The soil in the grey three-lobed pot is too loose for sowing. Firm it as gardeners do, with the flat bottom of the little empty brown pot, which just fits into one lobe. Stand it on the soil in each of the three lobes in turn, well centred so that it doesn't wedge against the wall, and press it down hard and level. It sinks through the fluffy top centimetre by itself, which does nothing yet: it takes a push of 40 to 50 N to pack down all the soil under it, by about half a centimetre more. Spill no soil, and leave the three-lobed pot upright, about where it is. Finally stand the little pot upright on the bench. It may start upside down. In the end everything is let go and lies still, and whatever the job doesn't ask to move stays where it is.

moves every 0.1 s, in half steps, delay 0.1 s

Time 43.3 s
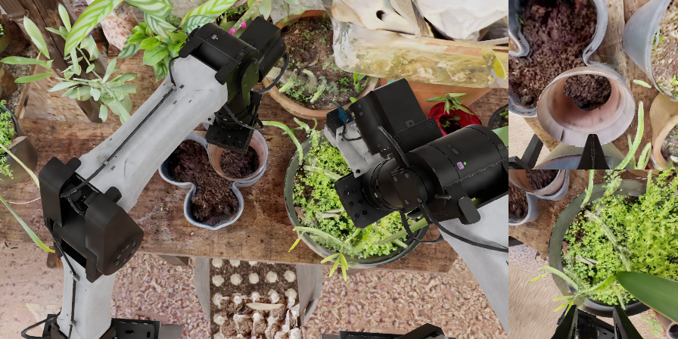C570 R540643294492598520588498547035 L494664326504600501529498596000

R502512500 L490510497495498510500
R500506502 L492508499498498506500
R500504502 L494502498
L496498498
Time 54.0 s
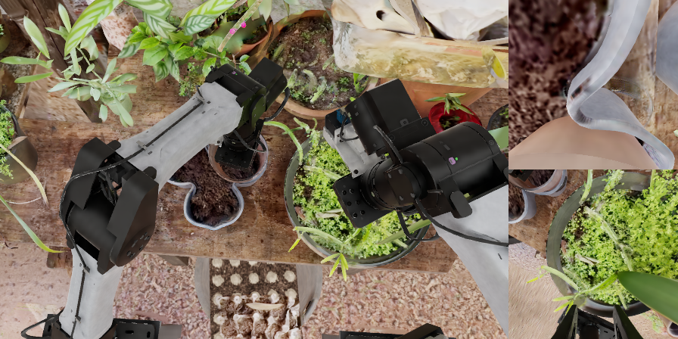C570 R540645294493598517589498546035 L495688327499600498529502596000

L487380483500498500536
L482380475498498502536
L480400471496498502523
L482414475
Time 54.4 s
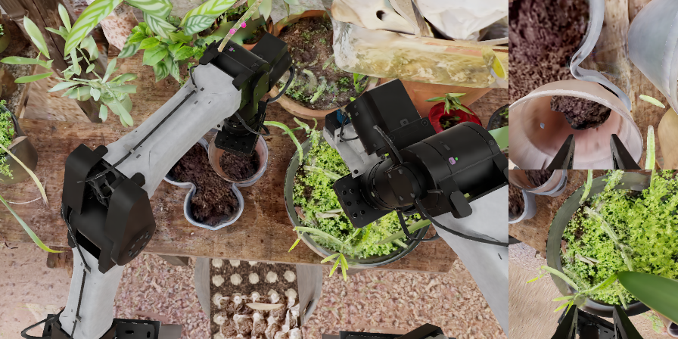C570 R540645294493598517589498546035 L495674328500600499529500596036

L484442477
L487462481
L491472485
L495476492
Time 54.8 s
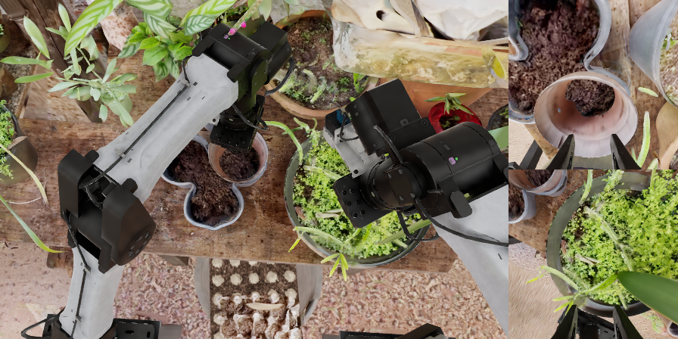C570 R540645294493598517589498546035 L494668326499600497529503596036

L496476496
L498476496504498496500
L498476496504498496500
L498480498
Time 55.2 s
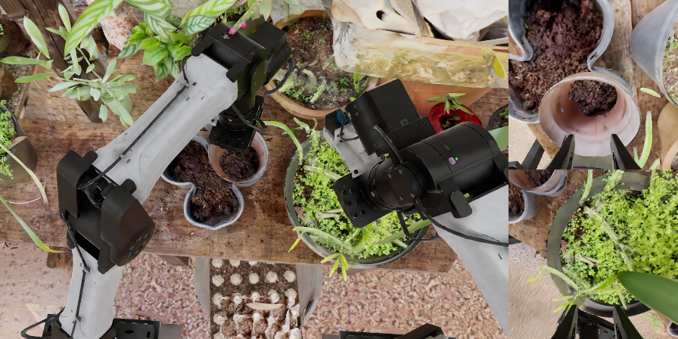C570 R540645294493598517589498546035 L493667326499600497529503596036

L500490498
hold
L500506500
L500506500
